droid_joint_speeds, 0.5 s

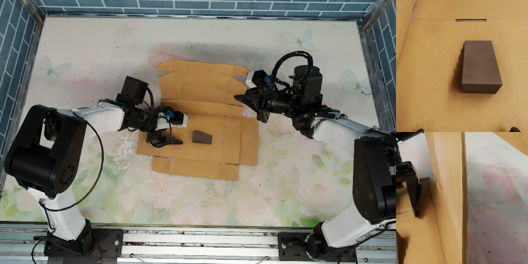R joints 10 102 50 16 -54 -32, 385 -101 113, 32 88 -35, 94 -35 -1, 2. L joints -18 114 57 -12 50 67, 314 67 16, -3 -79 -61, -100 5 -2, 62. Camera 0 9 839, 36 0 -93, 2 -100 0

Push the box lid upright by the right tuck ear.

[0.00, 0.00, 0.00, 0.00, 0.00, 0.00, 1.00, 0.00, 0.00, 0.00, 0.00, 0.00, 0.00, 0.33]
